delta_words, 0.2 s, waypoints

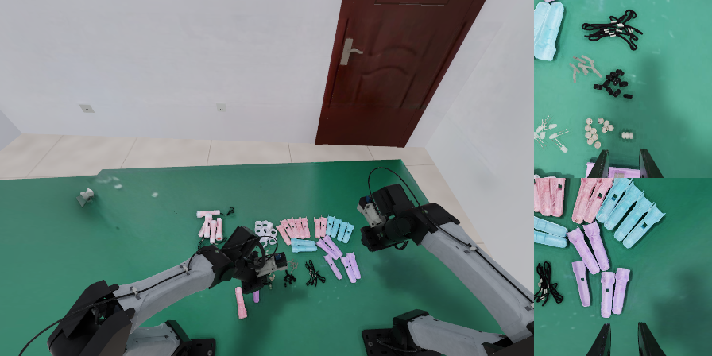R 305 650 345, -9 95 31, 96 0 27, 23. L 1 733 263, 57 81 8, 17 -2 -99, 26. Camera 807, 0 73 68, 100 0 0

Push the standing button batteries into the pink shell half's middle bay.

R right 34 up 18 away 5 tipaway 6 ccw 4 tipleft 2 open 1 L down 29 near 8 cw 1 tipleft 3 close 1
